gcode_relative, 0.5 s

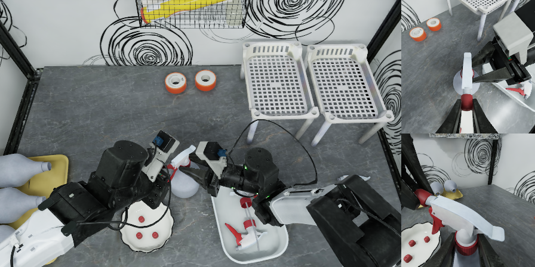R 322 26 149, 32 94 -11, 95 -33 -3, 31. L 279 70 205, 57 -46 -68, -63 -78 0, 16. Camera 6 1 845, 50 -1 -87, -2 -100 0

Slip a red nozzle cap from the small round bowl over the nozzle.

T1 G91 G1 X1.2 Y-0.4 Z-0.5 A0.0 B0.0 C0.0 S25.2
T2 G91 G1 X3.3 Y-3.0 Z6.8 A-8.0 B-10.0 C0.9 S9.2
